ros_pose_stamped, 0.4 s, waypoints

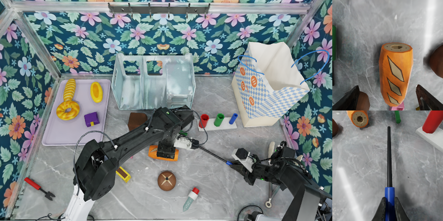R 234 -288 47, 41 64 -65, 84 -54 0, 15. L 300 -19 79, 5 -1 -100, -99 15 -5, 81. Camera -5 -2 853, 53 -1 -85, 0 -100 1
right_pose: {position: {x: 0.2344, y: -0.2885, z: 0.0467}, orientation: {x: -0.796, y: -0.434, z: -0.368, w: 0.203}}
right_gripper: {position: 0.0148}
left_pose: {position: {x: 0.2996, y: -0.0191, z: 0.0793}, orientation: {x: -0.650, y: 0.759, z: -0.021, w: 0.017}}
left_gripper: {position: 0.0809}

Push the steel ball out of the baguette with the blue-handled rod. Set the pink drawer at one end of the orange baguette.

right_pose: {position: {x: 0.2344, y: -0.2885, z: 0.0467}, orientation: {x: -0.796, y: -0.435, z: -0.368, w: 0.203}}
right_gripper: {position: 0.0035}
left_pose: {position: {x: 0.2919, y: -0.0120, z: 0.0816}, orientation: {x: -0.648, y: 0.761, z: 0.000, w: 0.007}}
left_gripper: {position: 0.0823}
